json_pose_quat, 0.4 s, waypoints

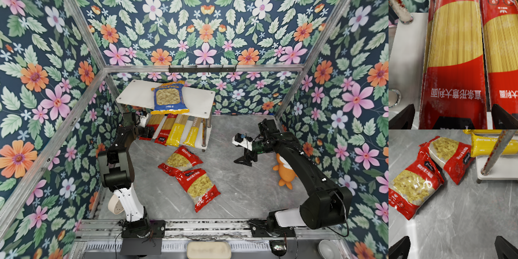R 293 -150 213, 17 68 -71, 97 -25 -1, 94. L 514 358 126, 65 -17 -74, -25 -97 1, 89. Camera -108 60 897, 63 0 -78, 0 -100 -1
{"right": {"position": [0.293, -0.150, 0.213], "rotation": [0.237, -0.731, -0.567, -0.297], "gripper": 0.094}, "left": {"position": [0.514, 0.358, 0.126], "rotation": [0.049, 0.925, -0.115, 0.359], "gripper": 0.089}}

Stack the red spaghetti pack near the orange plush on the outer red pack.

{"right": {"gripper": 0.095}, "left": {"position": [0.412, 0.384, 0.190], "rotation": [0.053, 0.922, -0.127, 0.362], "gripper": 0.091}}
